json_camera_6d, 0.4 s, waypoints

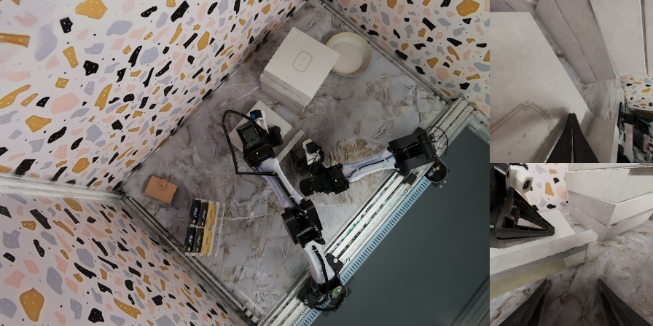R 210 -60 1159, -46 -74 49, 88 -47 12, 69. L 124 -125 1142, 51 -51 69, 71 -21 -68, 0. Camera 1164, 0 -16 -99
{"right": {"position": [0.210, -0.060, 1.159], "rotation": [-0.142, -0.486, -0.862, 0.875, -0.468, 0.120], "gripper": 0.069}, "left": {"position": [0.124, -0.125, 1.142], "rotation": [-0.490, -0.836, -0.248, 0.705, -0.213, -0.677], "gripper": 0.000}}

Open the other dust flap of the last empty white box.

{"right": {"position": [0.215, -0.068, 1.163], "rotation": [-0.176, -0.465, -0.868, 0.882, -0.465, 0.071], "gripper": 0.070}, "left": {"position": [0.121, -0.124, 1.150], "rotation": [-0.493, -0.836, -0.241, 0.722, -0.239, -0.649], "gripper": 0.000}}
